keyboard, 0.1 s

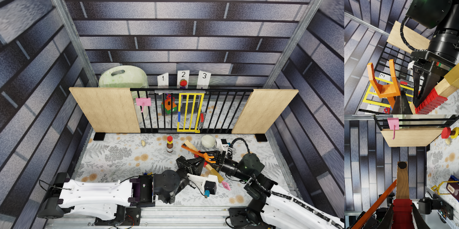R 121 629 305, -92 1 40, 0 100 -2, 23. L 116 563 260, 75 7 66, 26 88 -39, 0. Camera 886, 1 77 64, 100 -1 0

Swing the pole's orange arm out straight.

R> w1 x23 L> a1 r1
